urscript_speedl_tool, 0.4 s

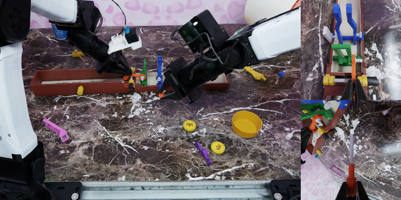R 24 446 454, -63 75 21, 55 62 -56, 12. L -76 473 578, 68 73 3, 4 0 -100, 5. Camera 540, -2 72 70, 100 2 0

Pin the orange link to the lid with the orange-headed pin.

speedl(in_tool([0.000, 0.000, 0.000, 0.00, 0.00, 0.00]), a=5) # right
rq_move(239) # right
speedl(in_tool([-0.007, 0.004, 0.004, -0.01, 0.16, -0.01]), a=5) # left
rq_move(255) # left
